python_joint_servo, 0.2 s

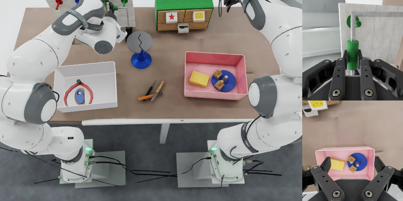R joints 1 -3 -1 -93 -1 92 8, 547 -395 356, 6 -2 -100, -11 -99 2, 88. L joints -1 -5 -23 -123 110 160 -32, 647 189 282, 94 3 -34, -34 -1 -94, 22. Camera -192 -12 1110, 38 1 -92, 0 -100 -1
right.servo_j([0.020, -0.058, -0.015, -1.626, -0.025, 1.610, 0.140])
right.gripper.move(0.088)
left.servo_j([-0.011, -0.088, -0.401, -2.150, 1.925, 2.789, -0.553])
left.gripper.move(0.022)

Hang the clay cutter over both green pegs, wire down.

left.servo_j([-0.015, -0.091, -0.404, -2.146, 1.993, 2.776, -0.614])
left.gripper.move(0.000)
